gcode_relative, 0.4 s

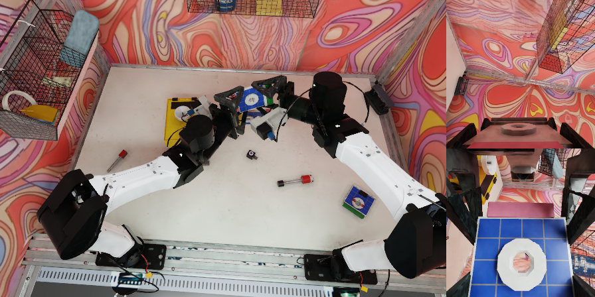R 381 -37 298, 49 84 -23, 9 22 97, 78. L 368 5 290, 85 -52 4, 9 21 97, 78. Camera -87 24 853, 48 3 -88, 6 -100 0

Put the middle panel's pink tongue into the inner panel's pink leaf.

T1 G91 G1 X0.5 Y0.8 Z-1.0 A0.0 B0.0 C-0.2 S35.7
T2 G91 G1 X0.4 Y0.7 Z0.5 A-0.2 B-0.1 C0.2 S91.2
